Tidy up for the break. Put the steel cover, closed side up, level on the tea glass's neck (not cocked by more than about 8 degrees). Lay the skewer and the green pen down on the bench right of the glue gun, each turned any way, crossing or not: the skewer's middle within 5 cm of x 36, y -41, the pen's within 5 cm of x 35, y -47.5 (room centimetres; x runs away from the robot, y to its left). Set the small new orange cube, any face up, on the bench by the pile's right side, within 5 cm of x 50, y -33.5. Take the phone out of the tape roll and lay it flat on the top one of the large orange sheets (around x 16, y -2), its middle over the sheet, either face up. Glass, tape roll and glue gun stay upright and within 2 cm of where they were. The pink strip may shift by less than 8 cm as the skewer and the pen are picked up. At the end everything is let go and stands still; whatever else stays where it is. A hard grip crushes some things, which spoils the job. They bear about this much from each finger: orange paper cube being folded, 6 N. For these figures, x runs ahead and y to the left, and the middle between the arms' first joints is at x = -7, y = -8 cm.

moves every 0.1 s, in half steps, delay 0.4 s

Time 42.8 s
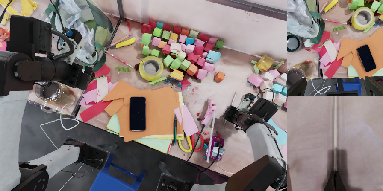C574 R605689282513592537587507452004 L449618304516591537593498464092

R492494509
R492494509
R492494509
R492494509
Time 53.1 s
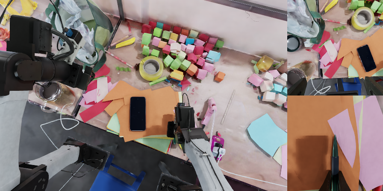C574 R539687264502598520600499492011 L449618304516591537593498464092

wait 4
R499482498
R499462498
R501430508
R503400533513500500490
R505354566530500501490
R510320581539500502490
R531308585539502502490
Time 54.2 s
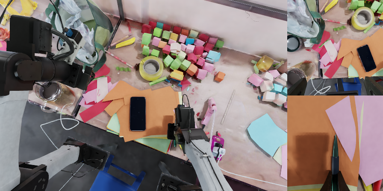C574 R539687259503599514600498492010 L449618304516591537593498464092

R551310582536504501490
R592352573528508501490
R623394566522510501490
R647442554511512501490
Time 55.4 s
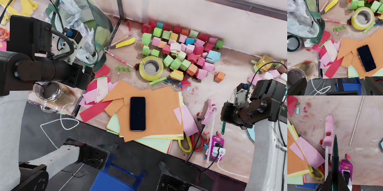C574 R585653273505599514595499469010 L449618304516591537593498464092

R580576537509500495490
R556580534511498494490
R537586521508498497490
R523578513
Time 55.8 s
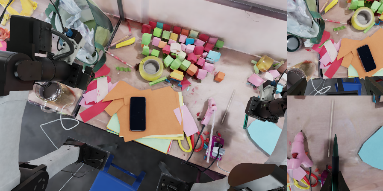C574 R610659278505599510592500461010 L449618304516591537593498464092

R516564511
R511550513506498500490
R509544514506498500490
R508532512506498500490
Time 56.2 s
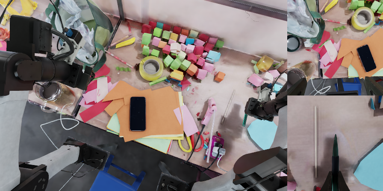C574 R618676281507599512592498461010 L449618304516591537593498464092

R508520512506498500490
R510512516508500499490
R512508517510500499490
R510504516508500499490
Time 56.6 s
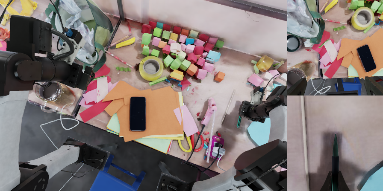C574 R619687281506599511592498461010 L449618304516591537593498464092

R509498514506500500490
R509494514506500498490
R509496514506500500490
R509494514506500500490
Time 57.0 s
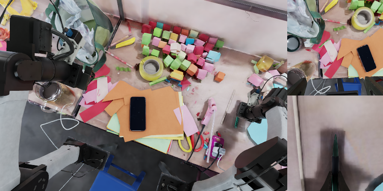C574 R619691281506599512592499462010 L449618304516591537593498464092

R509494514506500500490
R509494514506500498490
R509494514506500498490
R508494512
R507494508
R506494506
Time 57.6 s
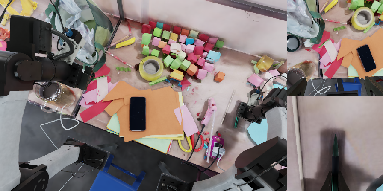C574 R619691281506599512592499462010 L449618304516591537593498464092

R506494504
R505494503
R503494501
R503494501
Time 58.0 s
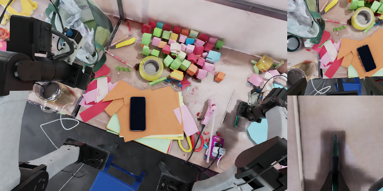C574 R619691282506599514592500462010 L449618304516591537593498464092

R503496501
R503494501
R503496501
R503496501
R501496502
R501496502
R500496500
hold
R501496502
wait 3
R500498500500500500514 L479502511500494500460
R500498500500500500511 L459506522502486499460
R500476500500500500508 L431510538503478501465
R500454500 L413516550503474501483
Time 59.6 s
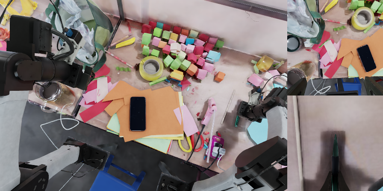C574 R620691283506599514592500462010 L449618304516591537593498464092

R498426501506498498500 L404522553500472500492
R498406501513496494500 L402520554502472499500
R494370500532488489500 L405516555502472499500
R490340501549480483500 L407514555504472499500
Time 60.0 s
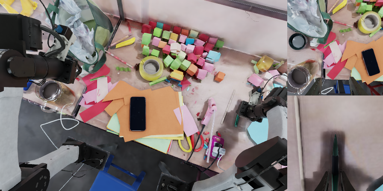C574 R620689283506599514592500462021 L441618308512591541597499474041

R472330492560474484500 L403508558506472500500
R454342488561468488500 L401504556506470500500
R419374491560462497500 L399502557506468500500
R394396493560458503500 L397504558507466502500
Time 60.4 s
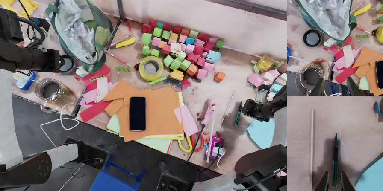C574 R620676283509597522593499464021 L424623316503591542600500493037

R353428496557454513539 L395506558507464502500
R329448498556452517539 L392506555507462502500
R308468499552452523518 L402504548505466503500
R295480499549452526500 L414504539505468503500
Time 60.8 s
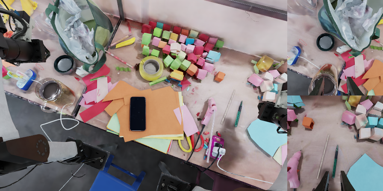C574 R617648283515582556597498476021 L408625325497590544600500508037

R291490499544452530500 L443498525505478503500
R294496495539456535500 L466494511503486501500
R298510496532458540500 L479492505503490501500
R302526495523462545500 L482492504503492503500
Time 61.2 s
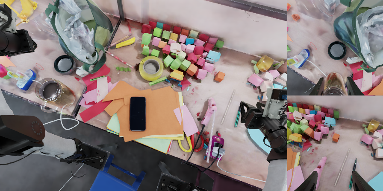C574 R594637283500560580600502499059 L393628334490589544597499524037

R309546497512464549500 L484498501501494502500
R318562500501468552500 L484498501501494502500
R328576503493472553500 L486498503
R339588510486476551500 L491498503
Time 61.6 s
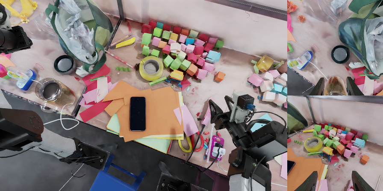C574 R563632286475533591597503526059 L389627336487588545596499530037

R356600512478482547500 L496498501
R372598514477486544500
R405584511478492535500
R429576509475496527500
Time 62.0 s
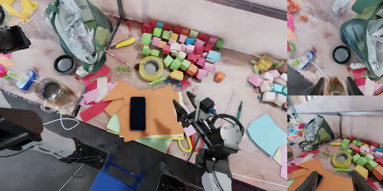C574 R530634288447510584585511552059 L388627336486588545595499532037

R467558503477502518500
R489540499480506511500
R503524497487508506500
R503520495489506504500
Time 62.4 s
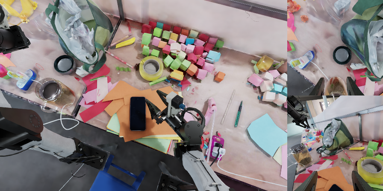C574 R507643291434498575573525564059 L388627336485588545595499532037

R502522493491504503500
R499522492491502503500
R499522492490502501500
R500518494492502501500
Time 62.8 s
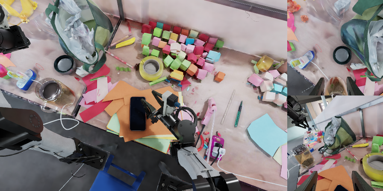C574 R504646292434499576571531563059 L388627336485588545595499532037

R501512497
R501508497
R500504500
R500504500
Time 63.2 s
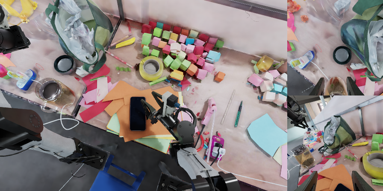C574 R504647291435500576572534561059 L387627336485588545595499532037

hold
hold
hold
L499522503493498498500
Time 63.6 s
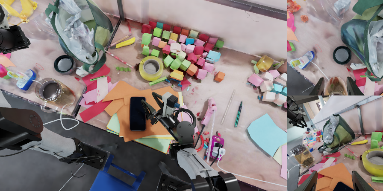C574 R505648291436501577572535560059 L387627336485588545595499532037

L495542504485498494500
L492582509473494490500
L491614510461490486500
L488634508454488482500
L489636510454488482500
L491628511456488483500
L491622510459488484500
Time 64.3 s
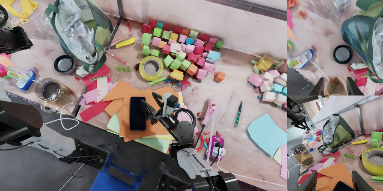C574 R505649291436501577572535560059 L386634337488592538594499534037

L492600509466490488500
L496580508472492492500
L499544503484494497500
L503520501491496499500
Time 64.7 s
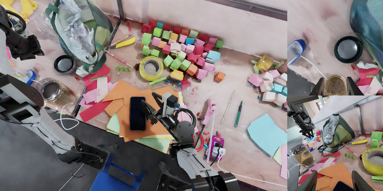C574 R505649291436501577572535560059 L384657339497599512592498539037

L506506498
L506506498
L509512495494500500500
L508514493493500498500
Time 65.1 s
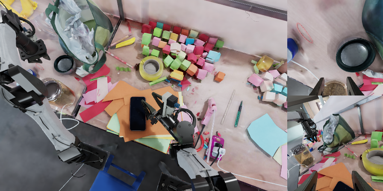C574 R505649291436501577572535560059 L382669340501600500590499543037

L508514493493502498500
L506512494495502497500
L503510497
L503504497
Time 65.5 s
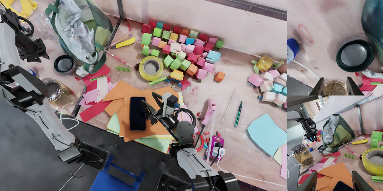C574 R505649291436501577572535560059 L382667341501600500590499544037

L503502497
L503502497
L503502497
L503502497
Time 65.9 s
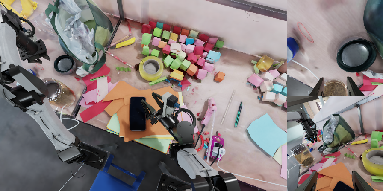C574 R505649291436501577572535560059 L382669340501600499590500544037

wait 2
L501496502
L501496502
L501496502
L504512501
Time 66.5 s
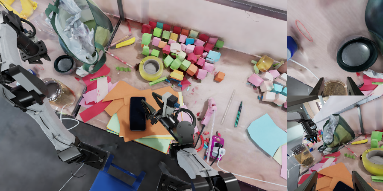C574 R505649291436501577572535560059 L383670339502600497590500544037

L509530501
L509538501
L508526506
L503500508508500504500
L501492508508498506500
L497490511510498505500
L499494511508498506500
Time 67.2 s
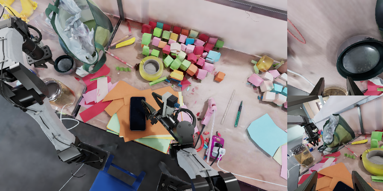C574 R505649291436501577572535560059 L384679338504600493590500544037

L499488509508498506500
L497486509508498506500
L497484509508498506500
L496484512510498505500
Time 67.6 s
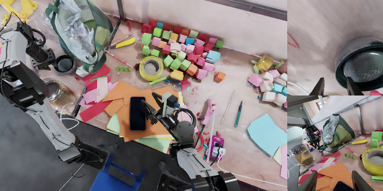C574 R505649291436501577572535560059 L384684338504600493590500544037

L496486512510498505500
L497492509508498504500
L497492509505498503500
L496492508505498503500
